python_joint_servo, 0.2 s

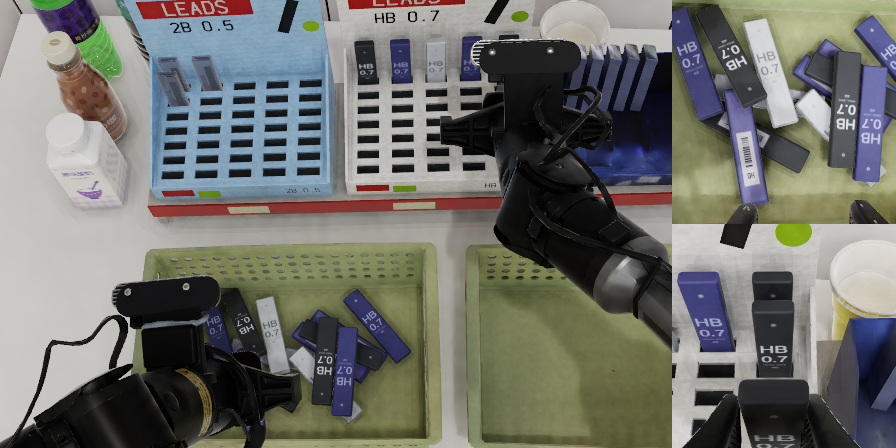R joints 38 112 -90 -57 35 73, 488 -51 168, 82 6 -57, 7 -100 0, 19. L joints -53 61 -48 20 62 -64, 201 175 164, 42 -9 -90, 10 -98 14, 30. Camera -3 -3 879, 44 14 -89, 10 -99 -10
right.servo_j([0.661, 1.956, -1.563, -1.002, 0.610, 1.266])
right.gripper.move(0.019)
left.servo_j([-0.923, 1.060, -0.846, 0.351, 1.079, -1.110])
left.gripper.move(0.030)

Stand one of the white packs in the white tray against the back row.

right.servo_j([0.624, 2.044, -1.704, -0.903, 0.610, 1.137])
right.gripper.move(0.008)
left.servo_j([-0.877, 1.213, -0.892, 0.369, 1.044, -1.174])
